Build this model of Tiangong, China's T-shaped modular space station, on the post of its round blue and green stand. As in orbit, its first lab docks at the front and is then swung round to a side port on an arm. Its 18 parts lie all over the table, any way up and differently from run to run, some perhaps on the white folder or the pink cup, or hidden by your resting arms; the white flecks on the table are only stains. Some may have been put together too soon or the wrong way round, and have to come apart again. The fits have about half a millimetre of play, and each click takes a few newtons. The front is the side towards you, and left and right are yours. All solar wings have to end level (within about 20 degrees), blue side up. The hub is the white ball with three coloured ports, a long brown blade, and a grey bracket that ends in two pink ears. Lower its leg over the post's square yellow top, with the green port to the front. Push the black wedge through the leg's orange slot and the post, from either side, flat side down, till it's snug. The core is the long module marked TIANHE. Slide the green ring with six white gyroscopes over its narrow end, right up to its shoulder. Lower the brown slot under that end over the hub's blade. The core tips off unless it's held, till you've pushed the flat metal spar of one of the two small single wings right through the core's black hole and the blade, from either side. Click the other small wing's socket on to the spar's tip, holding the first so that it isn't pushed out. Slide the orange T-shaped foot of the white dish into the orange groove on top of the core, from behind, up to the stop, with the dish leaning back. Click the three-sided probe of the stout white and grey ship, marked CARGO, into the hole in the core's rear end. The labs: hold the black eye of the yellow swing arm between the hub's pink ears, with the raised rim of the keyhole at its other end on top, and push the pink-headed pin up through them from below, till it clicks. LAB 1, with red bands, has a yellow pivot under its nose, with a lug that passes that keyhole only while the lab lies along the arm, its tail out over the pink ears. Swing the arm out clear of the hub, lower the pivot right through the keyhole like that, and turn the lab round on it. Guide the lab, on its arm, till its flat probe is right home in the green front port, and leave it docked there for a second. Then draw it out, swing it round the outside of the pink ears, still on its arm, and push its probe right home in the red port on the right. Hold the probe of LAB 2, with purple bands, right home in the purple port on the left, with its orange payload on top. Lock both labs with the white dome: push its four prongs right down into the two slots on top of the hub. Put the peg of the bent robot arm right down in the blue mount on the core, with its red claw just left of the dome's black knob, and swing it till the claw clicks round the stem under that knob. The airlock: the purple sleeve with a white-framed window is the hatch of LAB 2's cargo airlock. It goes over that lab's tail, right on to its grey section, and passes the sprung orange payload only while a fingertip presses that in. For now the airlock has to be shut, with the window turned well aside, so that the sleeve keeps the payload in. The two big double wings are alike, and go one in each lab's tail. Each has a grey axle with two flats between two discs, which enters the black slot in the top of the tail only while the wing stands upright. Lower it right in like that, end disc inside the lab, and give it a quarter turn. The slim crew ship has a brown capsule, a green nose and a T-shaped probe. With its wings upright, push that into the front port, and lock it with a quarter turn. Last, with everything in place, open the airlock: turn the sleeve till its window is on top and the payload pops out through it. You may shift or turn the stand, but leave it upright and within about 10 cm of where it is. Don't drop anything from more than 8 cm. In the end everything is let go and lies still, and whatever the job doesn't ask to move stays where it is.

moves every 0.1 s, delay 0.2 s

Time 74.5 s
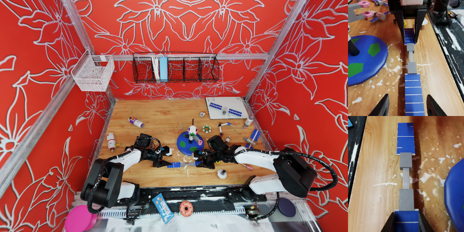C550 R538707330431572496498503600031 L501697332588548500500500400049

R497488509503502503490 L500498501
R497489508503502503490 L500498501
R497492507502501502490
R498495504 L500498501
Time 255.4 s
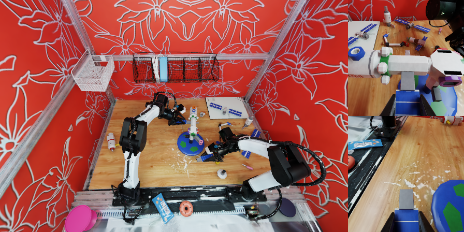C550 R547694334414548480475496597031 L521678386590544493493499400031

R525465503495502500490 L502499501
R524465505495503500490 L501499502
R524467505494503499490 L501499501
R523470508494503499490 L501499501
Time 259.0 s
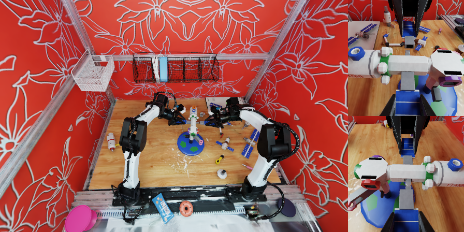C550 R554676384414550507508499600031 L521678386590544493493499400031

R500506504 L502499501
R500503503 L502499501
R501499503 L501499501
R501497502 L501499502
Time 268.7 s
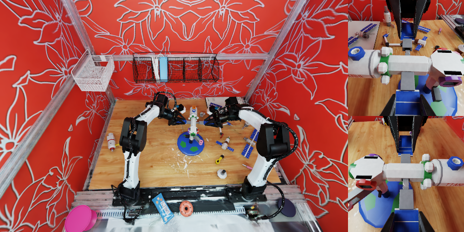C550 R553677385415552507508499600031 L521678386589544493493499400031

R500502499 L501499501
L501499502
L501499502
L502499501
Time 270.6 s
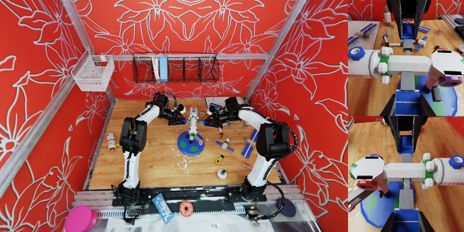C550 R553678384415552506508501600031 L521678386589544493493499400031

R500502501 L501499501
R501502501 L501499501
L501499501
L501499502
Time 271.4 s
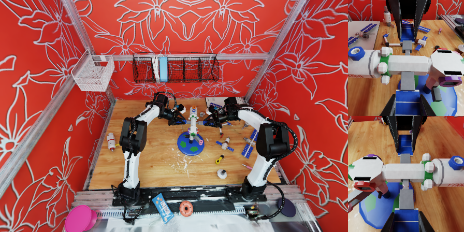C550 R552678385415553507509501600031 L521678386589544493493499400031

R500500500500500500490 L501499501
L502499501
L502499501
L502499501
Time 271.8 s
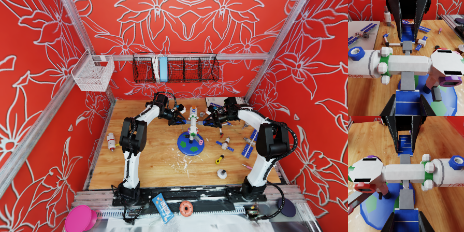C550 R552678385415553507510503599031 L521678387589544493493499400031

R497500500 L502499501
R494500500 L502499501
R491500500502499500490 L502499501
R489500501 L502499501
R489500501503499500490 L502499501
R491500501 L502499501
R497500500 L501499501
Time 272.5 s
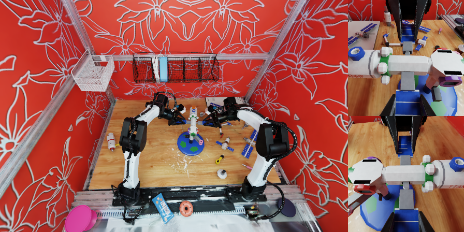C550 R550678385415553507509502600031 L521678387589544493493499400031

L501499501
L502499501
L502499501
L502499501
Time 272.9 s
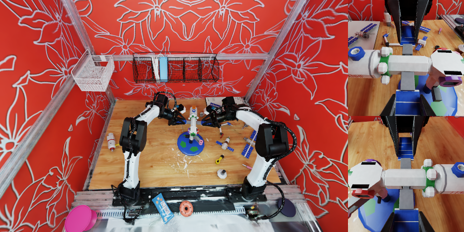C550 R549678385416553507509501600031 L521678387589544493493499400031

L501499501
L501499501
L502499501
R502500499 L502499501
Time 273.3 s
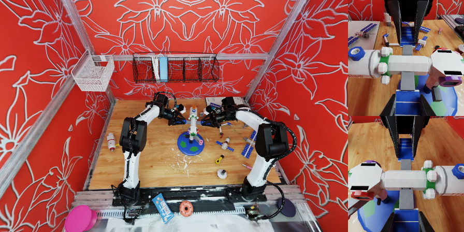C550 R548678385415552507508500600031 L521678387589544493493499400031

R503500499 L501499501
R503500499 L502499501
R503500499 L502499501
R503500499 L501499501
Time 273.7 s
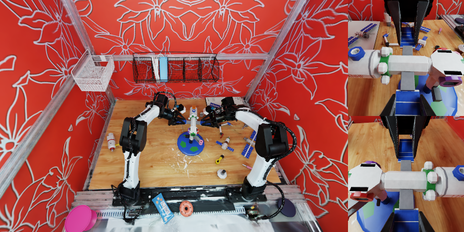C550 R548678385415552507508500600031 L521678387589544493493499400031

R503500499 L501499501
R502500498 L501499501
R501500498 L502499501
R501500498 L501499501
R500500498 L501499501
R500500498 L501499501
L501499501
L501499501
L501499501
L501499501
R499500499 L501499501
R498499499 L501499501
R496499500 L504499500
R496499501 L506499499
R496499501 L506499499
R496500500 L507499499
R496500500 L507499499
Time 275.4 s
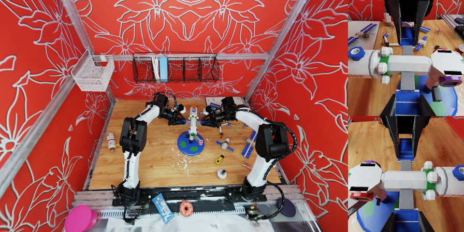C550 R548678385415553508509499600031 L521678387589544493492500400031

R496500500 L506499499
R496500500 L507499499
R496500500 L506500499
R496500500 L506499499
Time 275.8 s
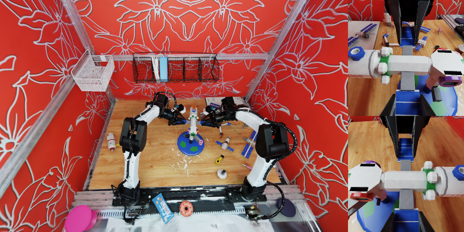C550 R548678385416553508509500600031 L521678387589544493492500400031

R497500501 L506499499
R497500501 L507499499
R497500501 L506499499
R497500501 L506499499
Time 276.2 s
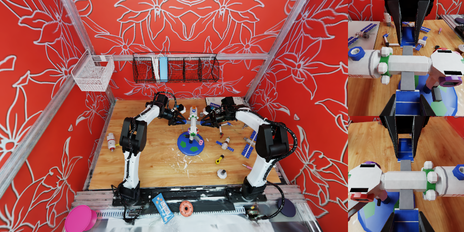C550 R548678385416553508510501600031 L521678387589544493492500400031

R497500501 L506499499
R497500501 L506499499
R497500501 L507499499
R500500501 L503500500
R502500501500501500490 L499500501500500500490
R502500501500501500514 L499500501500500500514
R502500501500500500512 L500500501500500500512
R502500501501500500510 L500500501500500500511
R505500502 L496500504
R507500503 L491500507501497501500
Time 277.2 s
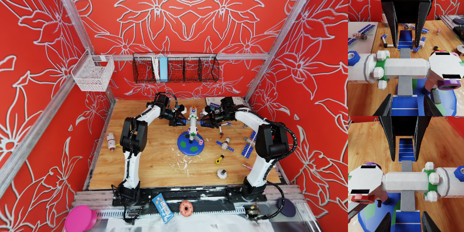C550 R547678384416553507509501600042 L523678385590544491491499400042

R507500503 L491499507500497501500
R507500502 L491500507500497501500
R505500501 L493500505
R509494501 L494492505
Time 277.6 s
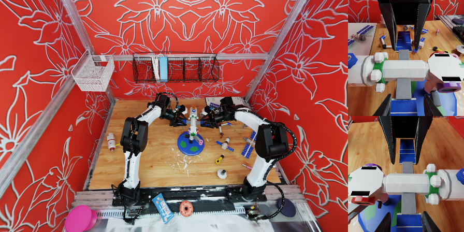C550 R546678384416553507508500600042 L524678385590544491490500401042

R512487500 L494484504
R517477496500501499500 L493474502501497501500
R519467494501501498500 L491469498501497501500
R522465488502505495517 L479470491500492501500
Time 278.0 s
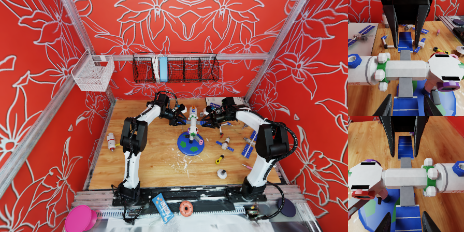C550 R549678385416554508510502599042 L523676386590544492491499400042

R524467482503508491517 L468466486501488501500
R517477483502507492509 L472470487503490501500
R516489485500508491500 L469475488504488502500
R517502489498511490500 L468486488504487503500
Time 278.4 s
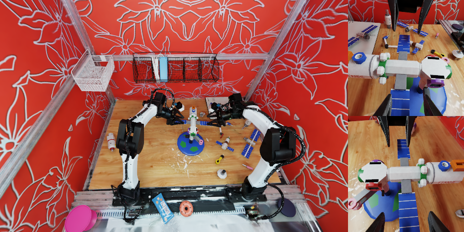C550 R556668383419557514515496599058 L517670383590543495497496400042

R519507490497514489500 L463495485501485504500
R521503493499516489500 L459490486503483504500
R522497499503516490500 L458486487505482504500
R523497502504517490500 L458488486505482504500
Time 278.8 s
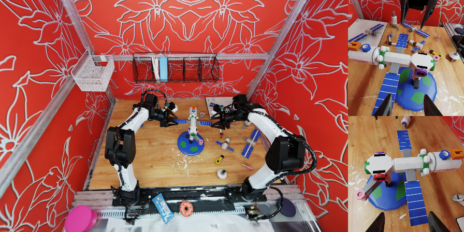C550 R561668378426564520523495597058 L508665377590544505509495401042

R524499504504518490500 L458489486504482504500
R524500506504518491500 L458492486503482504500
R524499508505518492500 L458494485502482504500
R525498509506519492500 L457495483502482505500
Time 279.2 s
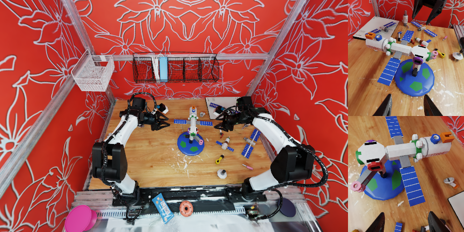C550 R567668376437571532535490593058 L495660371587545521525497403042

R525497510507519493500 L457495482501483505500
R525496511508519493500 L457497480500483505500
R525495513509520494500 L457499479498483505500
R526495514509520494500 L458502477498483505500
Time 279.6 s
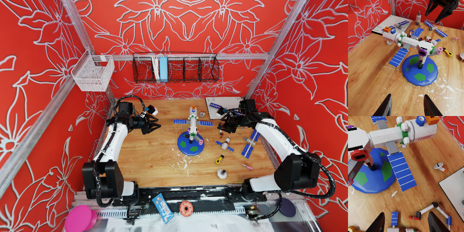C550 R573669376449574543548483586058 L482656366581545537542500409042

R526494514509520495500 L459502477498484505500
R526493515510520496500 L460503476498485505500
R527492516511521496500 L460502475498485505500
R526492516512520497500 L462502474498486505500
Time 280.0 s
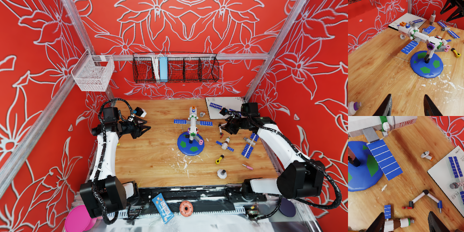C550 R580671377461575554560476576058 L468652361573546551558500418042

R530491518513523497500 L477503480498491504500
R533490519515526497500 L492503486499497503500
R536490521517528497500 L501503492500501503500
R537488522519529498500 L501502495501501503500
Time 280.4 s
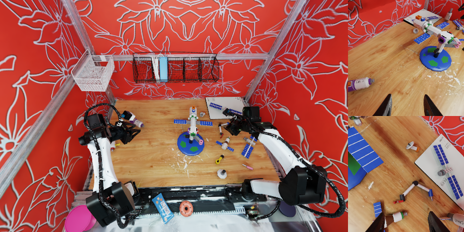C550 R587673379475573564571469563058 L457652355563548561570499429042

R538487523520529499500 L501502496501501503500
R538485523522529500500 L501501497502501503500
R538484523523529500500 L501501498501501503500
R537483523524529501500 L500502498
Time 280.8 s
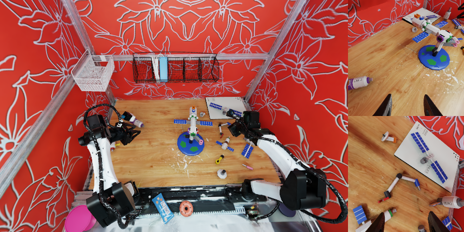C550 R596677381494567574583462541058 L457652354563549560569499428042

R536482523525528502500 L499503499
R536483523526528503500 L498503500
R535488522526528503500 L499503500
R534489520526528504500 L499502500
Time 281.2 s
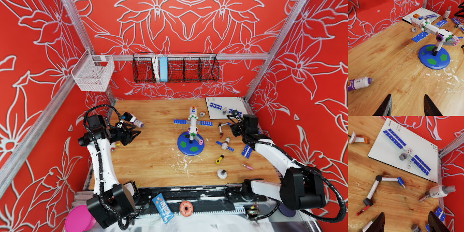C550 R604679384513557581589457515058 L457652353563549560569501427042

R532488520528527504500
R530486519529527505500
R529487518530526505500
R529488516531526505500
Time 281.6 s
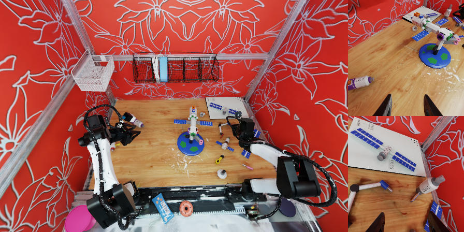C550 R612685388531546583590458489058 L457652353562550560569501428042

R528489514532526506500
R527490513533526506500
R525491512534525506500
R524492511535525506500
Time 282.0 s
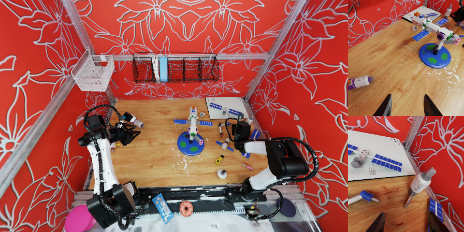C550 R620691391548535580586464464058 L457652353562550560569501428042

R521494511534523506500
R518491513533521506500
R514485514531517505500
R513482514528514504500
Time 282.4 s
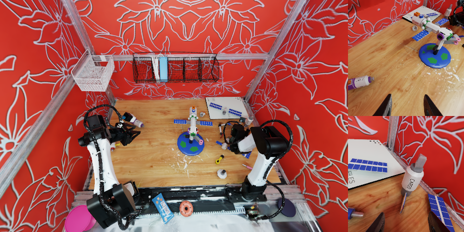C550 R626700393564524573577475442058 L457652353562550560569501428042

R512483511523511503500
R511486509518509503500
R510489508515507502500
R510491507513506502500
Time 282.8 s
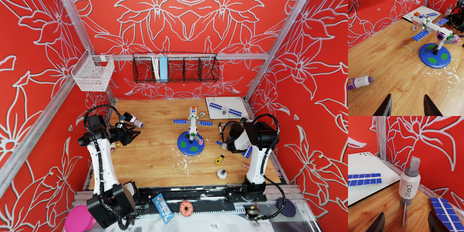C550 R629701397570515570571487431058 L457652353562550560569501428042

R510494506512506502500
R510495506511506502500
R509494506511506502500
R507493505510505501500
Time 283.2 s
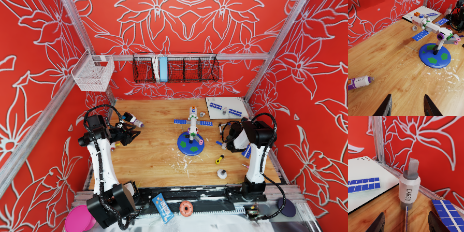C550 R631702398572512568569491428058 L457652353562550560569501428042

R506492503510505501500
R505491502509504501500
R504491502509504501500
R504490502508504501500
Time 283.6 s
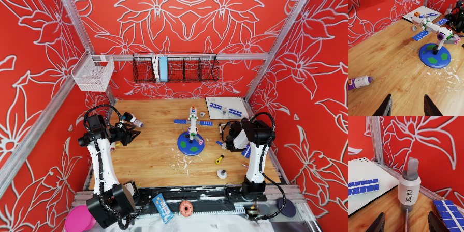C550 R631702399573511567568493427058 L457652353562550560569501428042

R504491502508504501500
R504492501507503500500
R503495500505502500500
R502498499
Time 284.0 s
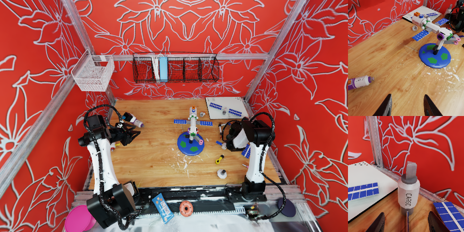C550 R632701400574509566567497426058 L457652353562550560569501428042

hold
hold
hold
hold
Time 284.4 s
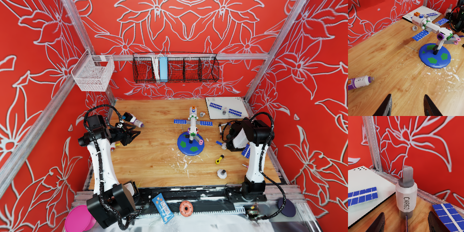C550 R633700400576507565565500424058 L457652353562550560569501428042

hold
R507502507
R513502513
R514503515498499500500
R511505514496497500500
R507508512495496500500
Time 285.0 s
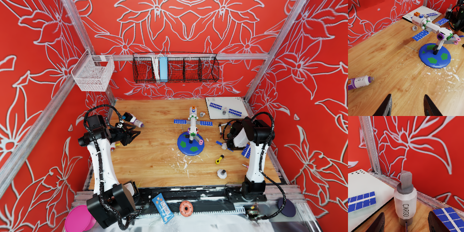C550 R636699402577505564564502423058 L457652353562550560569501428042

R505509511494496500500
R503510509494497500500
R502509508495497500500
R502508508495497500500
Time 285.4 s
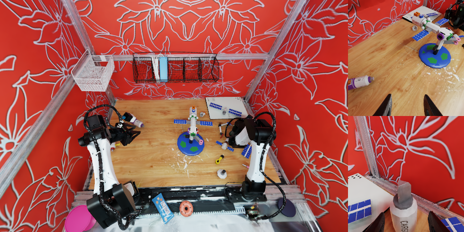C550 R640698405577505563563503423058 L457652353562550560569501428042

R504508508495497499500
R505507508495497499500
R503508507495497499500
R500507506495497500500
